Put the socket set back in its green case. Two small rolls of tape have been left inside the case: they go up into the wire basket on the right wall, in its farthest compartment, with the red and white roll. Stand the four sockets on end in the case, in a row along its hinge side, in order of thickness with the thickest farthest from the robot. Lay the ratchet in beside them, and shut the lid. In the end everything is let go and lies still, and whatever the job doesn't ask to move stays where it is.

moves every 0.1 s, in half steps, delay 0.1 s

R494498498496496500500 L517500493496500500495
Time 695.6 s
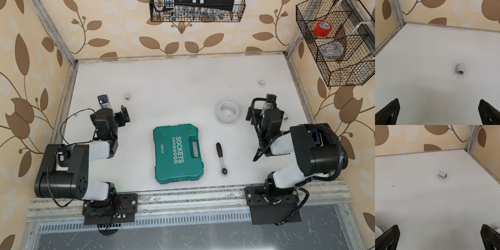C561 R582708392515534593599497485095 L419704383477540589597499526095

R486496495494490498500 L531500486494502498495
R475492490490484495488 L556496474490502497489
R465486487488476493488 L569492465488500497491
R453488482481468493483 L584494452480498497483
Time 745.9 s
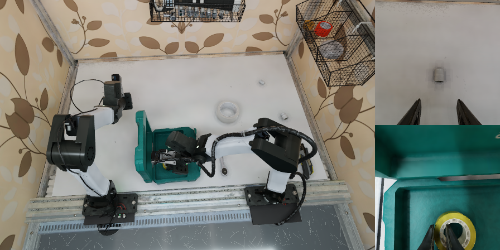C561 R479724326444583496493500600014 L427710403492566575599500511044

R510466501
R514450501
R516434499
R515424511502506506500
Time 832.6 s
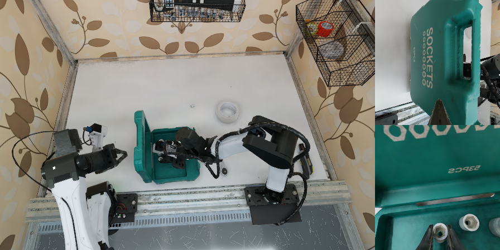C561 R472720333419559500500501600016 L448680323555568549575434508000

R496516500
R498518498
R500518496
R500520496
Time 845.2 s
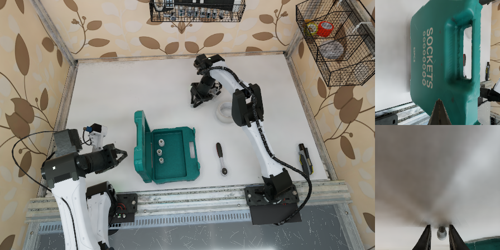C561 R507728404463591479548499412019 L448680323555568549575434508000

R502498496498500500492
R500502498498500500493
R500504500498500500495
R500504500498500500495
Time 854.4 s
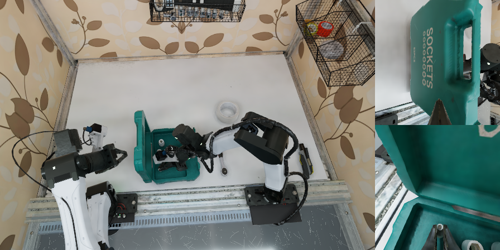C561 R472722323423555467461499592008 L448680323555568549575434508000

R502530502496504494500
R502530502496504494500
R504530502496504494500
R504530502496504494500
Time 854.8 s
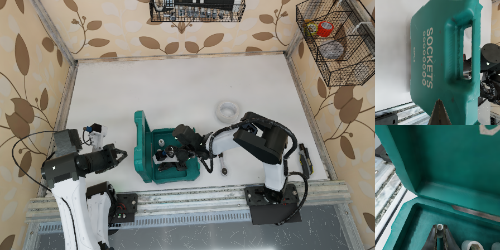C561 R472722323423554467461499592008 L448680323555568549575434508000

R504524500496504494500
R506520500498504494500
R508520501499504492500
R508520499499504492500
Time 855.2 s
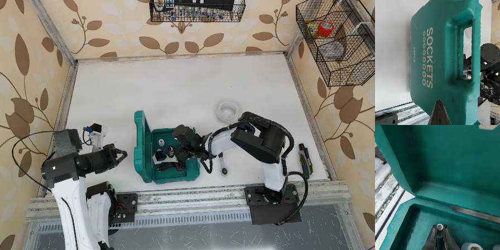C561 R471723324422553468461499592008 L448680323555568549575434508000

R508520499499502492500
R510518499499502492500
R510518497499502492500
R510518497499502492500
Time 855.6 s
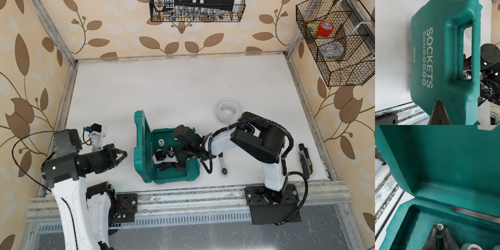C561 R471723324422553468462499592008 L448680323555568549575434508000

R510518497499502492500
R510518497499502492500
R508516499498502494500
R508514499498502494500
R508514499498502494500
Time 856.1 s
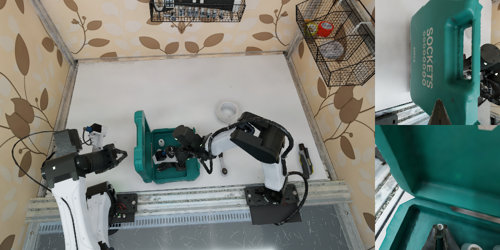C561 R471723324421553468462499592008 L448680323555568549575434508000

R508514499499502492500
R508514499499502492500
R508514499499500492500
R508514499498500494500
R508514499498500494500
R508514499499500492500
R508514499498500494500
R508512499498500494500
R508510499498500494500
R510506499499500492500
R510504499499500492500
R510504499499500492500
R510504499498500494500
R510504499498500494500
R510504499498500494500
R510504499498500494500
R510504499498500494500
R510504499498500494500
R510504499498500494500
R510504499498500494500
R510504499498500494500
R510504499498502494500
R510506499498500494500
R510506499498500494500
R510504499498500494514
R510504499498500494512
R508502501498500496507
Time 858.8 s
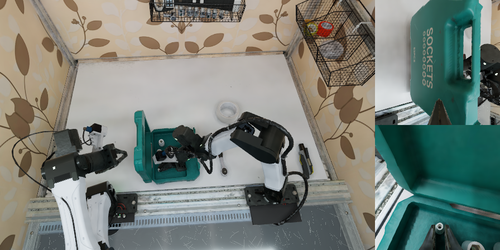C561 R473726324424557469463502593019 L448680323555568549575434508000

R496484500
R496484500
R496486502
R496484502
R496484502
R496484502
R496486502
R496486502
R496486500
R494486500
R494486500
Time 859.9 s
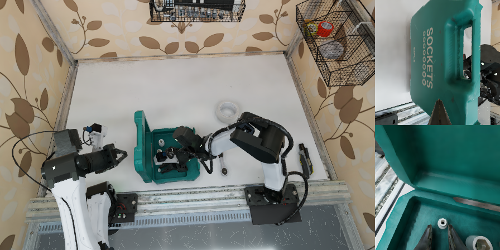C561 R473726323424557468463502593019 L448680323555568549575434508000

R494486500
R494488500
R494488500
R494490502
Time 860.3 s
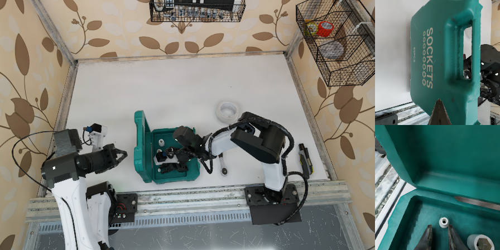C561 R473726323425557468463503593019 L448680323555568549575434508000

R494490502
R494490502
R494490502
R494490502
R494490502
R494490502
R494490502
R498472506
R503452508
R509436509
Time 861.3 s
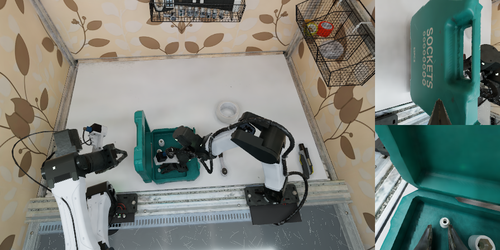C561 R473723323424556467462503592019 L448680323555568549575434508000

R513434509
R517440509
R519448507
R523466508497508490500
